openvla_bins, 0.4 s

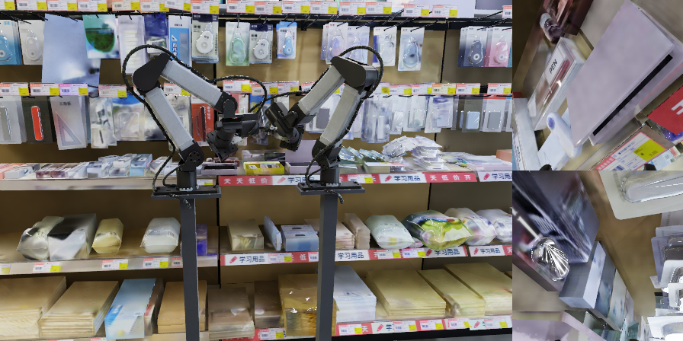R 155 -113 1507, 30 15 94, 34 -94 4, 38. L -132 -57 1367, -24 44 86, 58 78 -24, 53. Camera 329, 0 -98 -22

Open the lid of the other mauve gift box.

132 137 104 118 132 174 102 135 133 132 128 136 157 108
